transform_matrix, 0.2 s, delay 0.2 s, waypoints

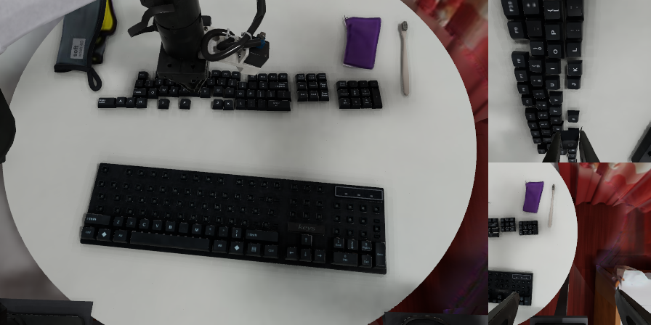R 280 -354 295, 45 2 -89, -1 -100 -3, 92. L 379 86 65, 2 0 -100, -100 1 -2, 16. Camera 26 -13 535, 42 3 -91, 3 -100 -2
right matrix: 0.891 -0.007 0.455 0.280 -0.019 -1.000 0.021 -0.354 0.454 -0.028 -0.890 0.295; gripper: 0.092
left matrix: -0.011 -1.000 0.024 0.379 -1.000 0.011 -0.001 0.086 0.001 -0.024 -1.000 0.065; gripper: 0.016

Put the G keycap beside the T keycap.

right matrix: 0.890 -0.006 0.456 0.280 -0.018 -1.000 0.022 -0.354 0.455 -0.027 -0.890 0.296
left matrix: -0.011 -1.000 -0.006 0.377 -1.000 0.011 0.014 0.090 -0.014 0.006 -1.000 0.045; gripper: 0.013
